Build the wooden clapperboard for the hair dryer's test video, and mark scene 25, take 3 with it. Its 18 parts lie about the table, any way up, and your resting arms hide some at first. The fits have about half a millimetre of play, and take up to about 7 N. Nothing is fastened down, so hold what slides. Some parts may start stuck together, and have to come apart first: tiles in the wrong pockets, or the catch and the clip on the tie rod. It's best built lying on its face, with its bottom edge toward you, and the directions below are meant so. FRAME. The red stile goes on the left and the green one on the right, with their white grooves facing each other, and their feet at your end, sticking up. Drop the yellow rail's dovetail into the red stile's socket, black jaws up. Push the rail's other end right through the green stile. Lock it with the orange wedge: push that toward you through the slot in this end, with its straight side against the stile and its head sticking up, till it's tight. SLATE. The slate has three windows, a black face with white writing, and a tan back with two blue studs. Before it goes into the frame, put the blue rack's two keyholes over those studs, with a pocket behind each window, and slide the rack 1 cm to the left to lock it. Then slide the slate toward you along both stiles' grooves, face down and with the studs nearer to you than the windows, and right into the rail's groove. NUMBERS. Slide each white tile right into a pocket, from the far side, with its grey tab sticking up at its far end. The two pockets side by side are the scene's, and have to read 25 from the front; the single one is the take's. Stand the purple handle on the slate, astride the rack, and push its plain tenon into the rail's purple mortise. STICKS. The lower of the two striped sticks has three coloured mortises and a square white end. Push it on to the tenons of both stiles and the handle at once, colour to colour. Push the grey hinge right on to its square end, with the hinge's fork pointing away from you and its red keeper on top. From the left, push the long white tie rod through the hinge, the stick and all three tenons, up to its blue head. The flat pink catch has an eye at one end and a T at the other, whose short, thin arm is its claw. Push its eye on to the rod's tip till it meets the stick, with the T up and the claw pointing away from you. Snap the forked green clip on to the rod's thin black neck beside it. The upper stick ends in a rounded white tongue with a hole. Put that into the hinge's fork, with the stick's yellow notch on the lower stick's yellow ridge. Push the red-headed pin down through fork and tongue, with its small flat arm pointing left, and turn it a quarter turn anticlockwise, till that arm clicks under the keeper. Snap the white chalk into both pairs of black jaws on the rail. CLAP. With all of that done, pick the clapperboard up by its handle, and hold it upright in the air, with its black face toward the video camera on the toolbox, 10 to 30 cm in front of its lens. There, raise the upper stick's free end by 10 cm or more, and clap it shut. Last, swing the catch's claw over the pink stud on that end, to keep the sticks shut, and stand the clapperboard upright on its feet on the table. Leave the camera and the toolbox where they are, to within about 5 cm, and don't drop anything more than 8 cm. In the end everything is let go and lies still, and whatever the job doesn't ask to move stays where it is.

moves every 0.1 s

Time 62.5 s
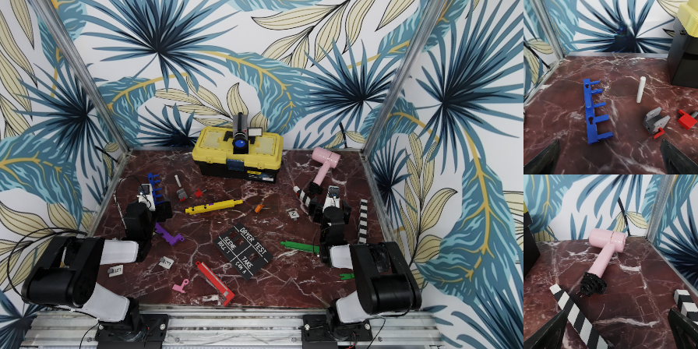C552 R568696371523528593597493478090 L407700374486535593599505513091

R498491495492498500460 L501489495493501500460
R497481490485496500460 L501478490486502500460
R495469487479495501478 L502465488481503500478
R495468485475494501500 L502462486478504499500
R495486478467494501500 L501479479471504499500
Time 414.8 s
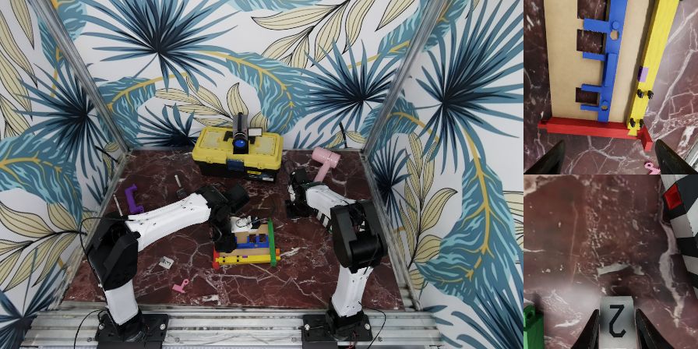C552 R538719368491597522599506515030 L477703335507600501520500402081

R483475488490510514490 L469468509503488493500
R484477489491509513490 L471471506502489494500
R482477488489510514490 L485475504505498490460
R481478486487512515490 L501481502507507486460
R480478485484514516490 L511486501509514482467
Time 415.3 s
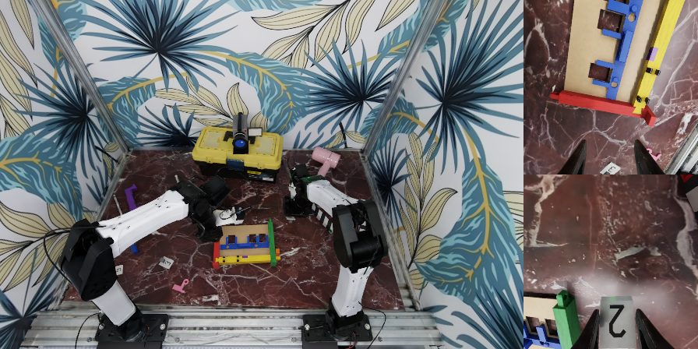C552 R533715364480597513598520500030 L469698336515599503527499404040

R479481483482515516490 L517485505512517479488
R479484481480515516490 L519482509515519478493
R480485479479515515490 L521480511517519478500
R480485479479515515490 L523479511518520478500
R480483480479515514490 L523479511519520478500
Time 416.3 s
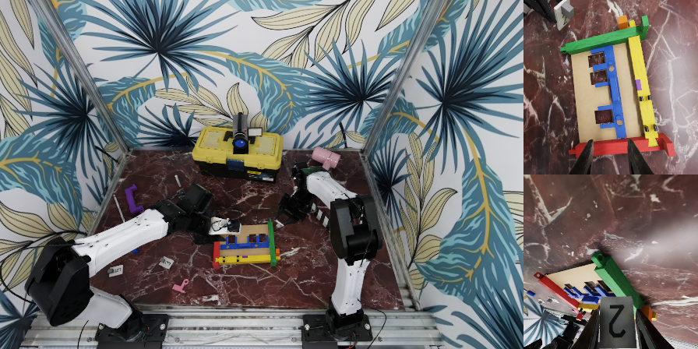C552 R522709354453587484580534451030 L477697336554583512490520403030

R482480481476516512490 L522473511525520480500
R482479482476515511490 L522472510526520480500
R482479483476515511490 L521472509527519481500
R482479482475515511490 L521470509527519481500
R482478482475515511490 L520469510528519481500
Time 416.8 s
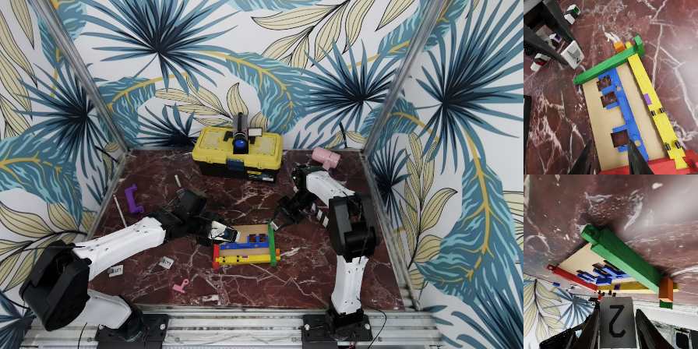C552 R517706349441576473566526429030 L482696336570570514475542413030

R483478483474515510490 L519469509528518482500
R483478483474515510490 L519470508529518482500
R483478483473515509490 L519470507529518482500
R484478483472515509490 L518470507530518483500
R484479481471515509490 L517472507530517483500
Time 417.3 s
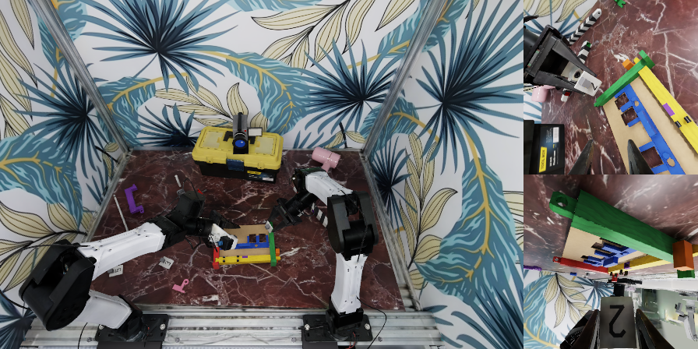C552 R513702345430563467551511414030 L487693337583554514468566432030

R484480480470514508490 L517475506529517484500
R485480480469514508490 L516478505529516485500
R485480481469514508490 L515478505529516485500
R488482484476510506490 L518478504527514486500
R491484488482507505490 L520480505525512487500
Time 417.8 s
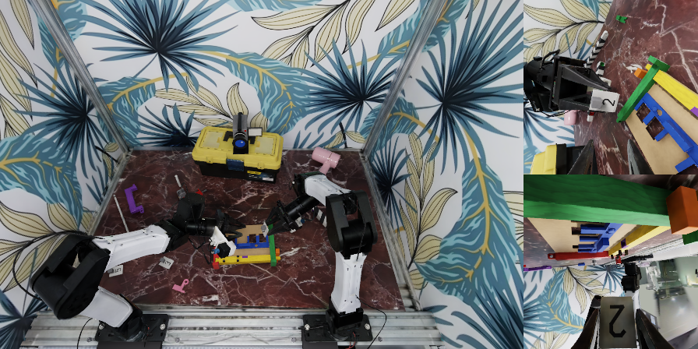C552 R509699341421550463537490408030 L492691338591540511469584456030

R494486492488504504490 L520481504521510489500
R495488493491503503490 L517483503516507491500
R496489493492502503490 L516484502512505493500
R496489493492502503490 L515484502510504494500
R497490493493501502490 L515485503509503495500
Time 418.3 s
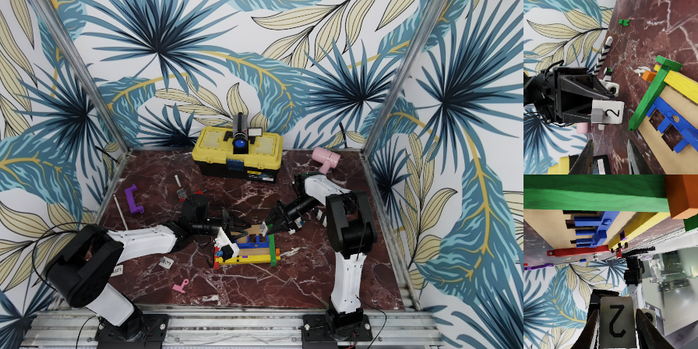C552 R508697341419546463534486407031 L496692338593535509470589466030

R498493494495500502490 L515485505508502495500
R499495496 L515483507508501495500
R499498498 L512482508508500495500
L509481509508499495500
L507481509507499495500
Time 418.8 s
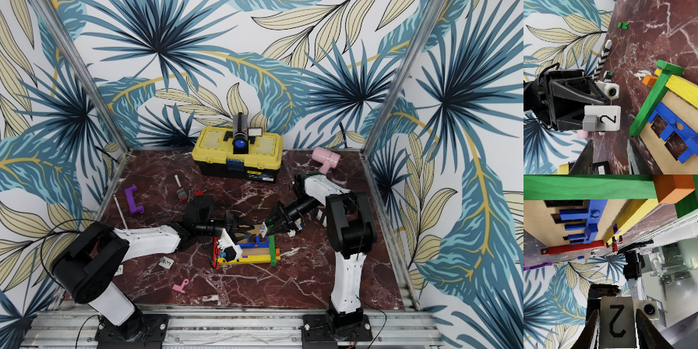C552 R508696339418543461534481408031 L499693337594534507470590467030

L507482508507499496500
L506483508506499496500
L506483508506499496500
L505484507506500496500
L504489504504500497500
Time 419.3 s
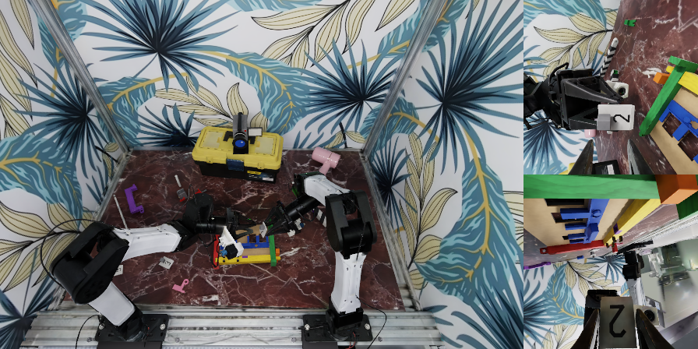C552 R508696339418543461535482408031 L500689339595531509473592471030

L502494501
L501498500
hold
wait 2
L504502500
L508503500
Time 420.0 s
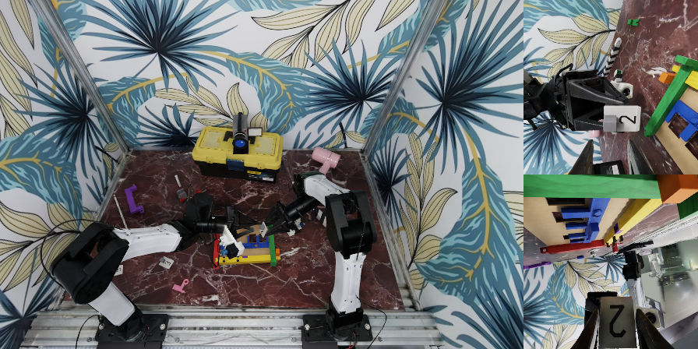C552 R508696339418543461535483408031 L501688339595530510474593473030

L511503501500500499500
L508504501
L507503502
L507502502
L509503502500500499500
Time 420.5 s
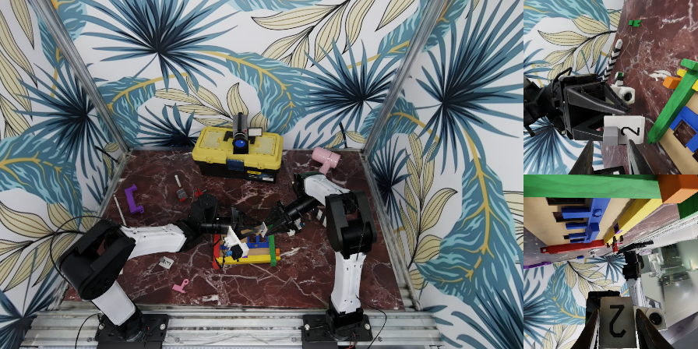C552 R508696339418543461535483408031 L504689339595529509475593474030

L509504502
L507504502
L504502502
L502501502
hold
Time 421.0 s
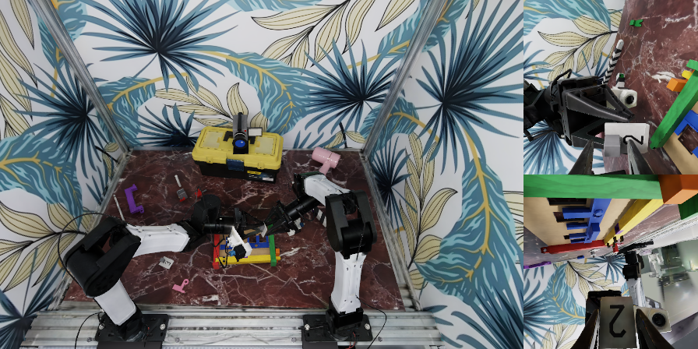C552 R508696339418543461535483408031 L506690340596528509475593474030

L500502501
L500503501499500500476
L500502500499500500476
L500501500499500500489
L500499500500500500494
